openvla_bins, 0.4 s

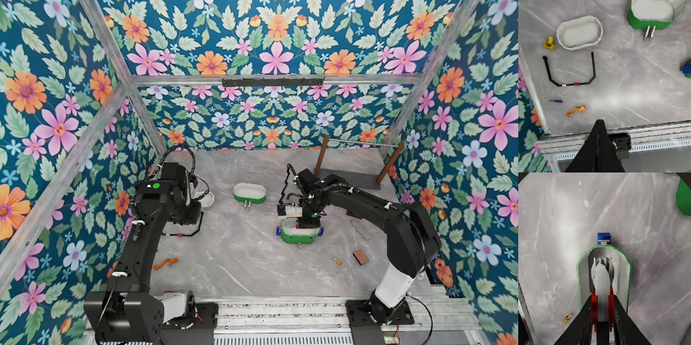R 154 189 861, -21 62 75, 2 -77 64, 24. L -223 147 759, 5 41 91, 99 12 -10, 0. Camera 888, -1 -63 -78

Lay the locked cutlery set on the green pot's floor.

128 130 131 129 128 128 0 128 128 128 128 128 128 1
